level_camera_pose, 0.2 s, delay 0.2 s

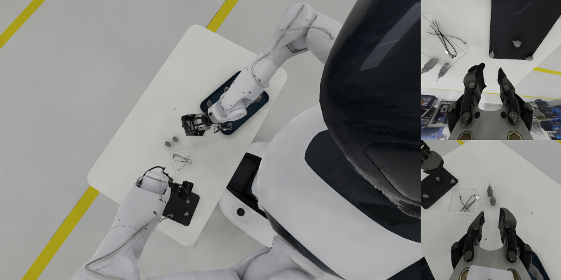R -102 860 198, -77 57 -27, -33 1 94, 33. L -198 874 -32, -9 100 3, -31 0 -95, 25. Camera 972, 0 98 18, 100 0 0
R474715299423557473467501594033 L450718242491600503469500405025

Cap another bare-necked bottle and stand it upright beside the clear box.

R499713315425556465458501591041 L450726241492600504449500414026
